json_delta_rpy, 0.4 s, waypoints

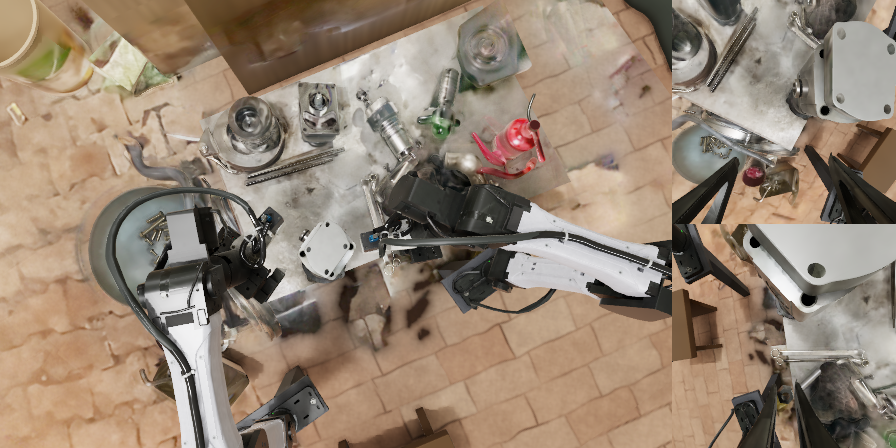R 194 -114 190, 5 42 -91, 93 -35 -11, 16. L 318 113 221, 2 -36 -93, -95 -29 9, 91. Camera 216 14 894, 11 -8 -99, -56 -83 0

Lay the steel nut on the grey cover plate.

{"right": {"position": {"x": 55.1, "y": 92.3, "z": 69.6}, "rotation": {"roll": 0.2, "pitch": -4.3, "yaw": 0.5}, "grip": 0.00}, "left": {"position": {"x": 55.4, "y": 33.2, "z": -89.0}, "rotation": {"roll": -0.3, "pitch": -4.9, "yaw": 1.3}, "grip": 1.00}}
